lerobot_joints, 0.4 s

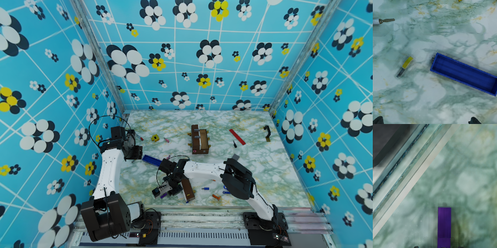R joints 68 131 99 -44 -24 -57, 121 181 21, -29 39 -87, 80 60 0, 31. L joints 15 71 60 -55 7 13, 282 358 159, 40 -2 -91, 0 -100 2, 74. Camera -118 69 883, 64 1 -77, 1 -100 -1
{"right_j1.pos": 68.4, "right_j2.pos": 131.0, "right_j3.pos": 99.4, "right_j4.pos": -43.6, "right_j5.pos": -24.4, "right_j6.pos": -57.0, "right_grip.pos": 34, "left_j1.pos": 14.5, "left_j2.pos": 71.1, "left_j3.pos": 60.1, "left_j4.pos": -55.4, "left_j5.pos": 7.3, "left_j6.pos": 13.2, "left_grip.pos": 81}

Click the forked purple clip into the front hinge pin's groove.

{"right_j1.pos": 68.7, "right_j2.pos": 132.2, "right_j3.pos": 99.5, "right_j4.pos": -41.5, "right_j5.pos": -24.7, "right_j6.pos": -56.1, "right_grip.pos": 34, "left_j1.pos": 14.7, "left_j2.pos": 70.9, "left_j3.pos": 60.1, "left_j4.pos": -55.1, "left_j5.pos": 6.7, "left_j6.pos": 13.4, "left_grip.pos": 81}
